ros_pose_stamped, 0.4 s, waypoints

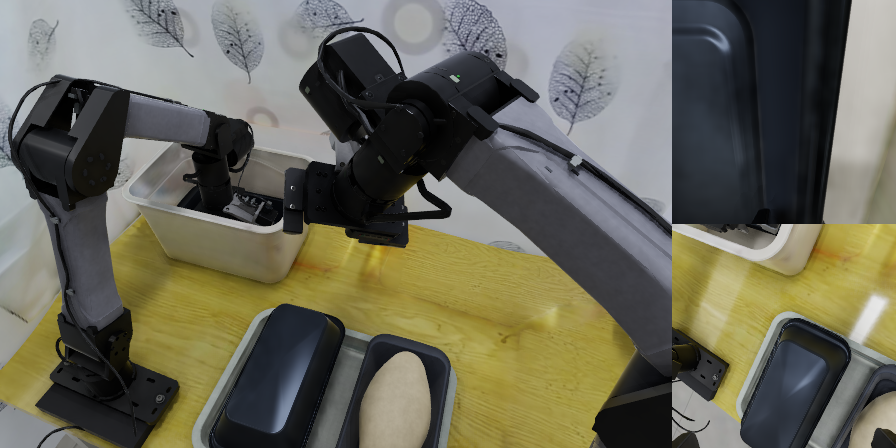R 164 31 318, 22 45 -86, 45 -83 -32, 91. L 323 318 45, -3 0 -100, -100 -8 3, 17. Camera -179 -108 692, 66 25 -70, 35 -94 0
right_pose: {position: {x: 0.1636, y: 0.0308, z: 0.3179}, orientation: {x: -0.944, y: -0.203, z: -0.159, w: 0.206}}
right_gripper: {position: 0.0909}
left_pose: {position: {x: 0.3230, y: 0.3184, z: 0.0452}, orientation: {x: 0.734, y: -0.679, z: -0.014, w: 0.011}}
left_gripper: {position: 0.0173}

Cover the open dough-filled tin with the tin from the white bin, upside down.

right_gripper: {position: 0.0920}
left_pose: {position: {x: 0.3223, y: 0.3139, z: 0.1001}, orientation: {x: 0.732, y: -0.681, z: -0.008, w: 0.018}}
left_gripper: {position: 0.0000}
